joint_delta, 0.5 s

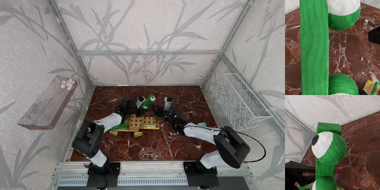R joints 38 85 38 34 2 42, 355 -37 192, 79 57 -23, 31 -70 -64, 50. L joints -24 94 51 13 31 11, 371 41 154, 47 -77 -43, -83 -55 9, 52. Camera -116 56 886, 64 0 -77, -1 -100 -1

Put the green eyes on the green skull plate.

R506507508528498506499 L487502481579515498459
